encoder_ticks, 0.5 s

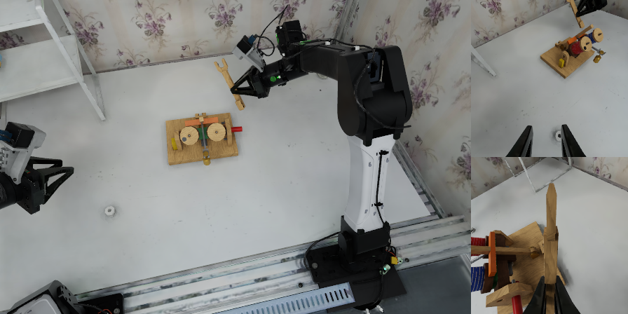R joints 3 121 89 -29 -56 -36, 468 -137 123, 23 84 -49, 86 -41 -30, 9. L joints 21 55 47 -49 51 50, 245 258 206, 60 -60 -53, -71 -70 0, 30. Camera -115 -8 712, 52 -12 -84, -21 -98 0
2086,3426,3064,1720,1409,1640,9,2289,2671,2578,1487,2624,2615,30

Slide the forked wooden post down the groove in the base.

2153,3554,3025,2325,1205,1854,0,2289,2671,2578,1487,2624,2615,30
